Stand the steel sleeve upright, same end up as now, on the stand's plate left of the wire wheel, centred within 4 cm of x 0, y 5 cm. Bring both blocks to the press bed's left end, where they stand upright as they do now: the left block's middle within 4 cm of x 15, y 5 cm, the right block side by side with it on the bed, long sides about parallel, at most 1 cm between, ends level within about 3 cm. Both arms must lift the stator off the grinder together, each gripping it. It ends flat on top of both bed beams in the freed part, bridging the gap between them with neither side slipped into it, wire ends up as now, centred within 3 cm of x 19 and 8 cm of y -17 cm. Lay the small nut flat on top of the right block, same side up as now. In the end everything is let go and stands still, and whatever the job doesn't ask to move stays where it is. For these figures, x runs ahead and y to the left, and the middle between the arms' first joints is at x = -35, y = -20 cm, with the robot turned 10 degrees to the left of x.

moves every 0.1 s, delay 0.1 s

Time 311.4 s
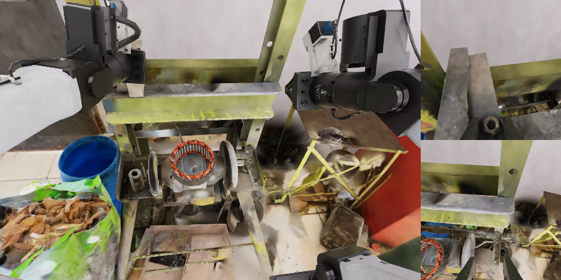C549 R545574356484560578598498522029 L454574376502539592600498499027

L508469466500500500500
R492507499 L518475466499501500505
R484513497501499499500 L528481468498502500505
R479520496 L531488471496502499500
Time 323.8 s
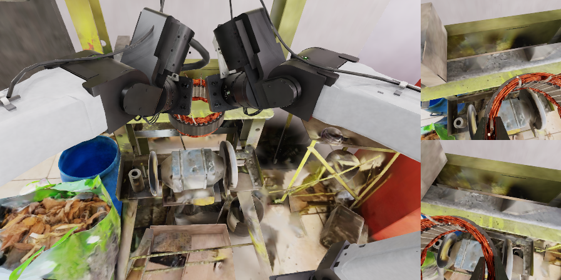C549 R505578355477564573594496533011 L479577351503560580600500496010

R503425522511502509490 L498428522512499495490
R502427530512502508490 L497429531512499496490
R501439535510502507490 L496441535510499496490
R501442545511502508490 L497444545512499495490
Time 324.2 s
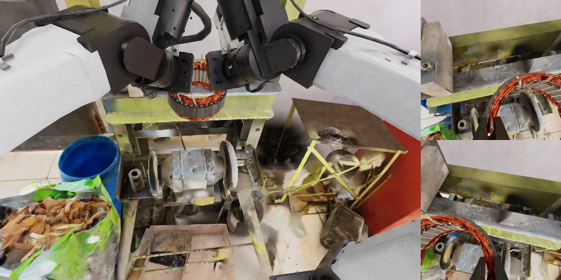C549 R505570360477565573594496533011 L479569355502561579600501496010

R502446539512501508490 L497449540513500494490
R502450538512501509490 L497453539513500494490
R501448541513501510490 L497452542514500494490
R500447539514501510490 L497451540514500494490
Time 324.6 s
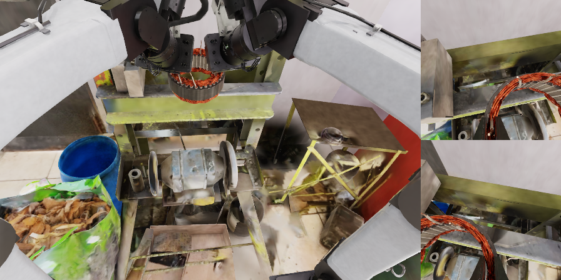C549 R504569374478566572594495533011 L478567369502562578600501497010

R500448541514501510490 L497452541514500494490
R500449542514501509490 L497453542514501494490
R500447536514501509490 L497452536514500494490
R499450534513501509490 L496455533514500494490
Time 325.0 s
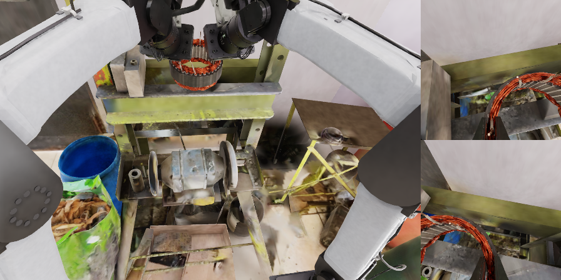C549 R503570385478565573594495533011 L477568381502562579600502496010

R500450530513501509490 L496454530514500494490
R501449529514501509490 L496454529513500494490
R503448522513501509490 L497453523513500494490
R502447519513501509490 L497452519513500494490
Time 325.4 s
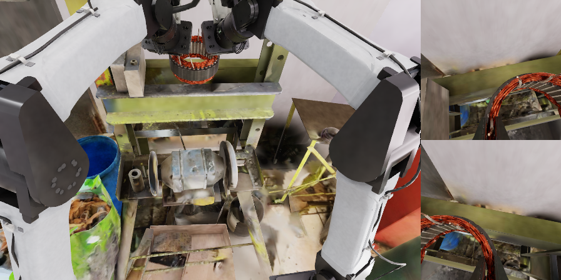C549 R501572395477565573594496533011 L476571391501562579600502496010

R500445516514500509490 L496451515513500494490
R501445514514500508490 L497451514513500494490
R502445513514500508490 L498452512513500493490
R502445512514500508490 L498452511513500493490
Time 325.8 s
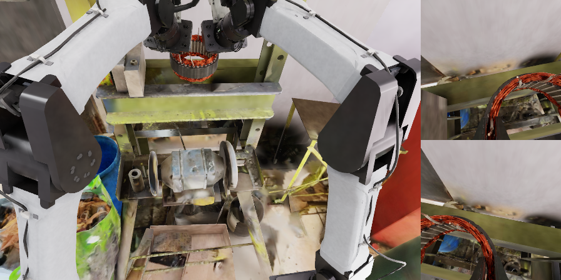C549 R501574400477565572594496533011 L475572396501562578600503496010

R502445512513500508490 L497452511513500493490
R502444512514501508490 L497451511513500494490
R502444511514501508490 L498451510513501494490
R503444507513501508490 L498450507513501494490
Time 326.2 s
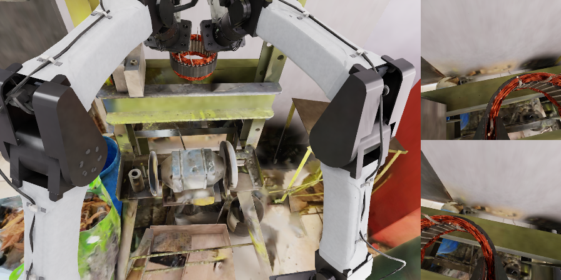C549 R500575403477565572594496533011 L475574399501562578600503497010

R503442505513501508490 L498450504513500494490
R504441504514501508490 L499448503513500494490
R504441503514501508490 L499448502513500494490
R504441503514501508490 L498448502513501494490
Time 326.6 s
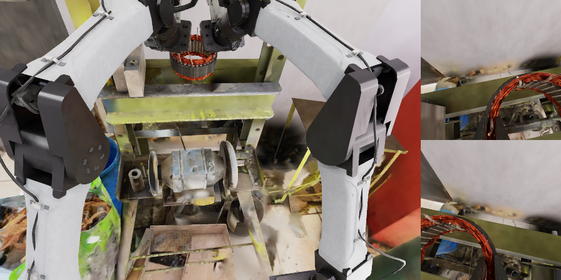C549 R500576404477565572594496533011 L474574400501562578600502497010

R504441503514501508490 L498448502513500494490
R504441503514501508490 L498448502513500494490
R504441503514501508490 L498448502513500494490
R504447501511501508490 L498454500511500493490
R504455498508501507490 L499461499508500493490
R504463498507501507490 L499468498507500493490
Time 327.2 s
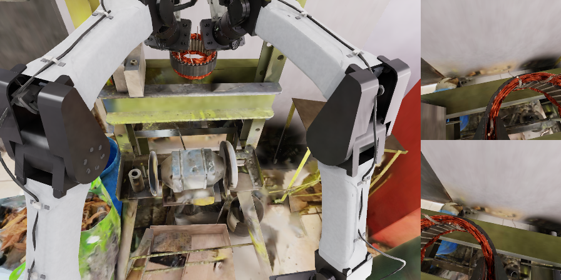C549 R500575404477565573594496533011 L474573400501562579600502497010

R503468499507501507490 L498472498507500494490
R503473499507501507490 L498477499507500494490
R502479499506501507490 L498483498506500495490
R501484496504500507490 L498487496503500496490
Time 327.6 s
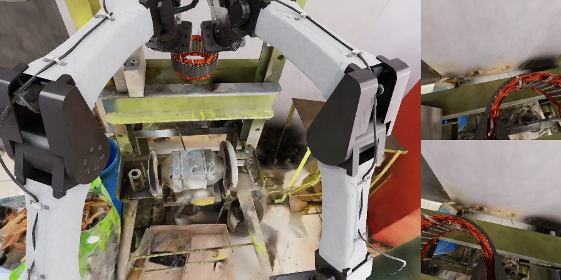C549 R501576405478565573594495533011 L475575400502562579600501496010

R500482496503500507490 L497485495503500496490
R500481496503500506490 L496484497503500497490
R500488496501501505490 L497491497501500497490
R500488496501501505490 L497491497
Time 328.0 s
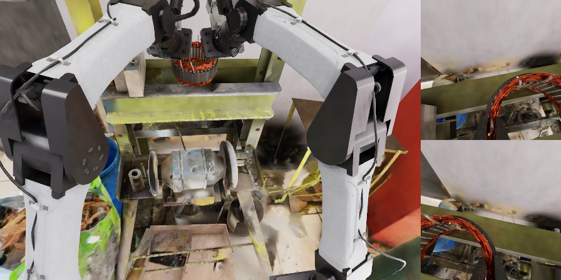C549 R501581405478567571594495534011 L475580400502564577600501497010

R500487496501501505490 L497491497
R500487496501501505518 L497491497501501497518
R501487496501501505518 L498490497501501497518
R501488495501501504513 L498490497501501498514
R502497494 L498489497
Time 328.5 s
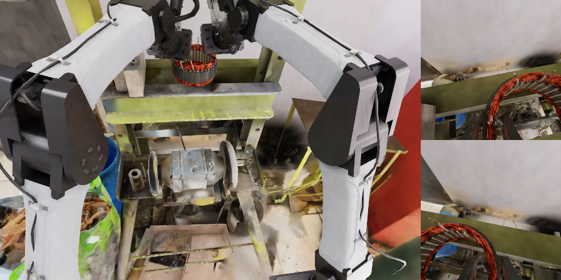C549 R500577406477564573595498532027 L475580400502564577600500497027

R501503494497499500500 L498489497
R501506495497499499500 L497489497
R502503489497498499500 L497484493
R503499484498498499500 L497479488503501498500
R504496476498498498500 L498474481504501498500
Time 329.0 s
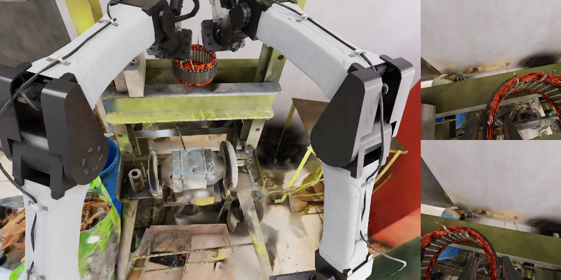C549 R501575406476563574595499531027 L475580400502564577600500497027

R505498470497497497500 L499469477505502498500
R506502467496498497500 L502468473505502498500
R504506463495498496500 L504470470504502499500
R503508461495498496500 L505475467503501499500
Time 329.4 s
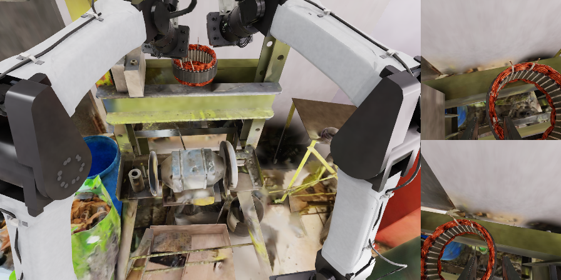C549 R503568398475559576595499532027 L475574392504563578600500496027

R503508459495499496500 L504478465
R505509459494499496500 L503480464
R506510459494499496500 L502479464
R507512459494500496500 L501480464
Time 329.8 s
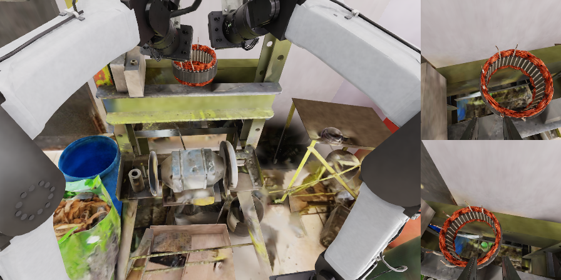C549 R504563388474558577594499533027 L477570383505562579600500494027

R506513462493500496500 L500483466
R504517471493500495500 L499487475
R504518476493500495500 L499490479
R504522478493500495500 L498493481
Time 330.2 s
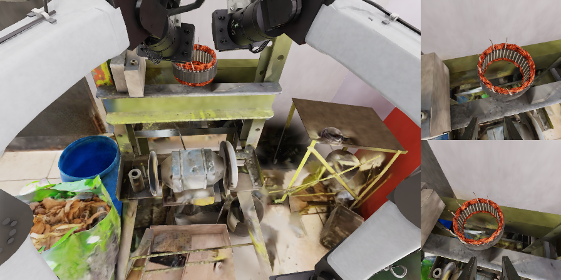C549 R505558377473557577594500533027 L479564372505560580600499494027

R504522478493499495500 L499494482
R504520480493499495500 L498492484
R503521484493499495500 L498493488
R502522486493499495500 L497494489
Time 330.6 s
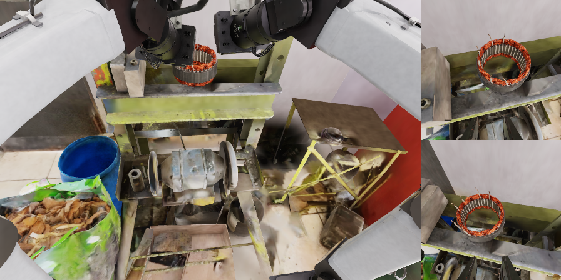C549 R506557373473557577594500533027 L480563367505560580600499494027

R502524486493499494500 L498495489
R503524485493499494500 L498495488
R503522484493499494500 L499494488
R503522485493500495500 L498494489
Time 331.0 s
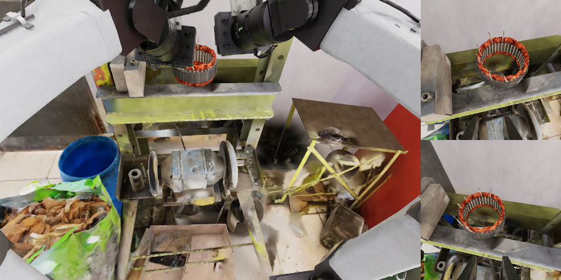C549 R506557370473557577594500533027 L480562365505560580600499495027

R502522488493500495500 L498495491
R502524491493499495500 L497496494
R502525493493499494500 L497497495
R502525493493499494500 L497497496
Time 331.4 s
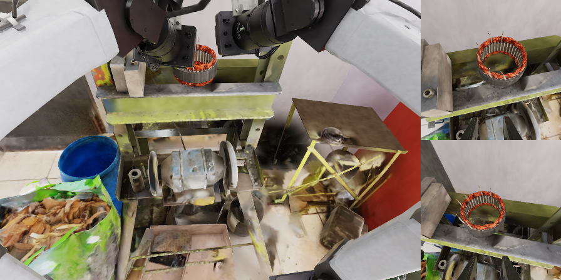C549 R506556368473557577595500532027 L480561363505560580600499495027

R502525493493499494500 L498497496
R502525493493499494500 L498497496
R502525493493499494500 L498497496
R502525493493499494500 L498497496
R500519496495499496500 L498497496
R499511498497499497500 L498497497
R499507499 L498497498
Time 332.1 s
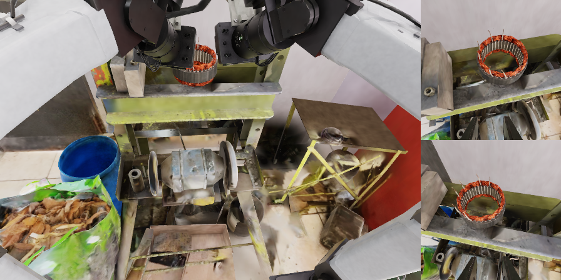C549 R507561367475562575595498533027 L480561363504561579600499495027

R499505499
R499505500
R500505500
R500505500
R500505500
R499505500
R500505500
R500505500
R500505500
R500505500
R500505500
R499504500
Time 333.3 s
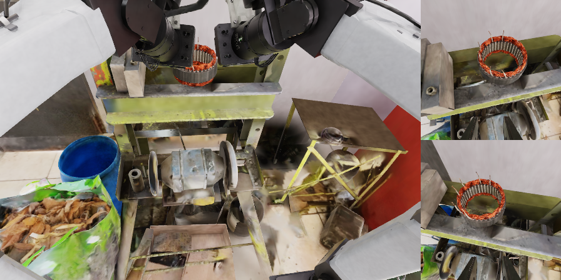C549 R507561367476562574594498533027 L480561362504560580600499495027

R499503500
R499502501
R499502501
R499502501
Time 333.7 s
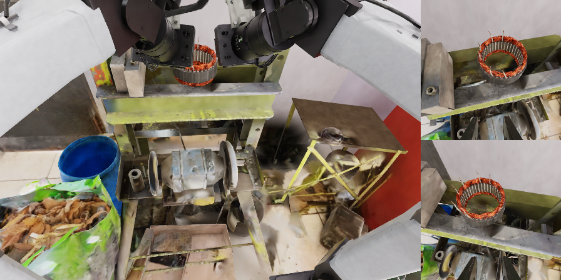C549 R507562366476563574594498533027 L480561362504560580600499495027

R499502501
R499502501
R499502501
R499502501
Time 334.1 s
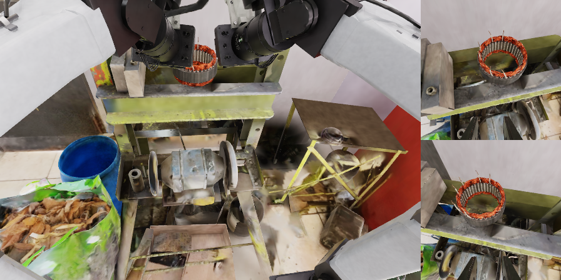C549 R507562366476563574594498533027 L480561362504560580600499495027

R499502501
R499502501
R499502501
R499502501
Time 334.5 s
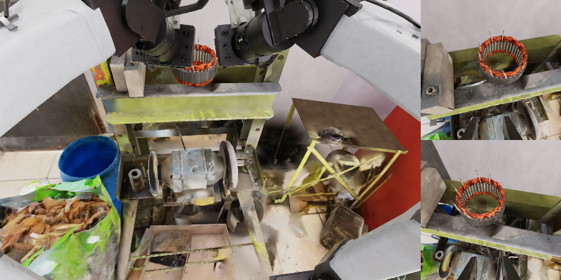C549 R507562366476563574594498533027 L480561362504560580600499495027

R499502501
done
